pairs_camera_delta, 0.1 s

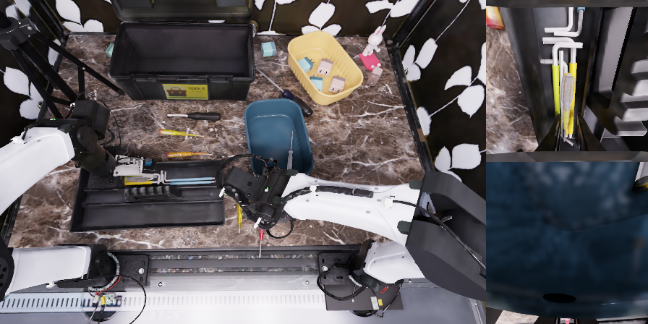R 53 123 690, -1 25 97, 99 11 -2, 15. L -318 44 690, -1 38 93, 6 92 -38, 23. Camera 700, 3 -38 -93

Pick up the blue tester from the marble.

R: position x=-8 y=-19 z=-33 rotation rx=+1.1 ry=-7.7 rz=+1.5 grip=-15 | L: position x=+16 y=-22 z=-36 rotation rx=+5.9 ry=+2.3 rz=-7.6 grip=-1
